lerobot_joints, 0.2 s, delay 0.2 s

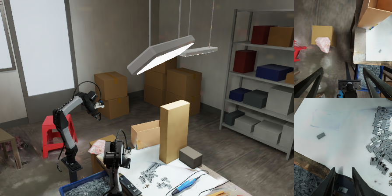R joints 50 86 49 -28 13 22, 246 -82 65, 45 17 -88, 41 -91 3, 39. L joints 12 77 97 -83 6 12, 276 354 296, 46 0 -89, -2 -100 -1, 93. Camera -526 -1172 1089, 62 70 -35, 75 -67 0
{"right_j1.pos": 49.6, "right_j2.pos": 85.5, "right_j3.pos": 48.8, "right_j4.pos": -27.9, "right_j5.pos": 13.3, "right_j6.pos": 21.7, "right_grip.pos": 42, "left_j1.pos": 12.4, "left_j2.pos": 77.1, "left_j3.pos": 97.2, "left_j4.pos": -83.4, "left_j5.pos": 5.7, "left_j6.pos": 12.3, "left_grip.pos": 100}

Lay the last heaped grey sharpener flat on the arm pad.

{"right_j1.pos": 47.2, "right_j2.pos": 106.3, "right_j3.pos": 75.7, "right_j4.pos": -45.2, "right_j5.pos": 1.2, "right_j6.pos": 4.2, "right_grip.pos": 43, "left_j1.pos": 12.4, "left_j2.pos": 77.1, "left_j3.pos": 97.2, "left_j4.pos": -83.4, "left_j5.pos": 5.7, "left_j6.pos": 12.3, "left_grip.pos": 100}
